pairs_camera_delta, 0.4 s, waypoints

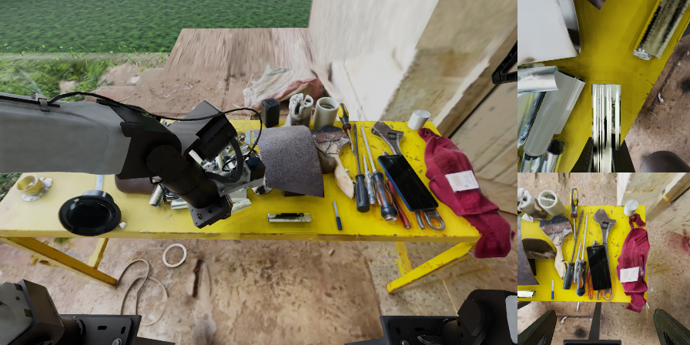R 360 -125 303, 0 17 98, 100 0 0, 92. L -70 78 477, 28 49 82, 43 70 -57, 16. Camera 463, 0 -61 -79

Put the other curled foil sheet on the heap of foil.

R: position x=+0 y=+0 z=+0 | L: position x=-25 y=-84 z=-31 rotation rx=+3.6 ry=+16.3 rz=+14.3 grip=-6
